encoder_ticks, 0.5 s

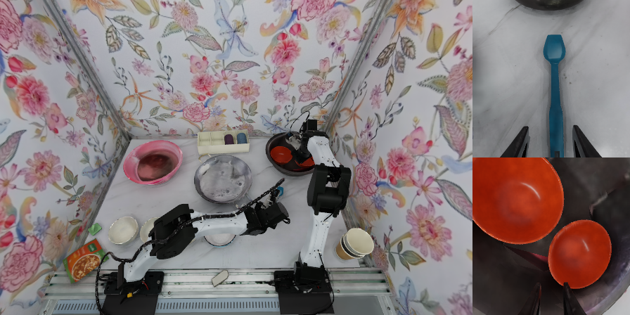R joints -8 123 107 -51 1 -42, 506 -378 111, 38 -8 -92, 49 -82 27, 24. L joints -72 131 99 -20 -29 -32, 259 -208 61, 63 -35 -69, -49 -87 -1, 44. Camera -125 -64 872, 64 0 -77, -1 -100 0
1955,3451,3268,1464,2063,1576,24,1234,3544,3171,1822,1720,1681,44

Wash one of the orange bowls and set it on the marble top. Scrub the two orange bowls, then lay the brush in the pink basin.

1962,3530,3303,1480,2093,1596,24,1220,3612,3194,1848,1696,1643,44
